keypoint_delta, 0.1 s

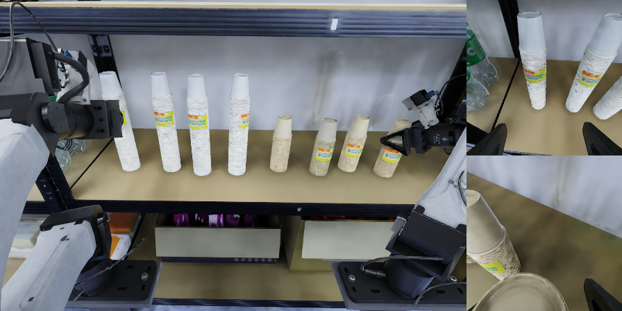R 446 321 612, -52 41 75, 81 -3 58, 78. L -270 209 467, -7 39 92, 100 0 7, 78. Camera 430, 0 53 84, 100 -1 0

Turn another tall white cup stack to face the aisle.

R493462489487465506492454514 L500500500505500500496500500
